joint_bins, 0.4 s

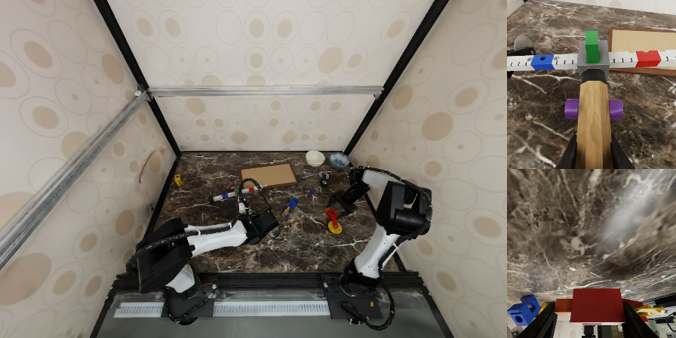R joints -15 113 77 -73 -19 46, 286 -324 57, -21 40 -89, -91 -42 2, 58. L joints -60 93 50 -31 -53 -68, 268 106 106, 78 24 -58, 28 -96 -3, 28. Camera -55 64 799, 63 -1 -77, -1 -100 0

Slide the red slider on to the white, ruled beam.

137 111 115 138 129 129 46 134 115 125 137 135 154 0
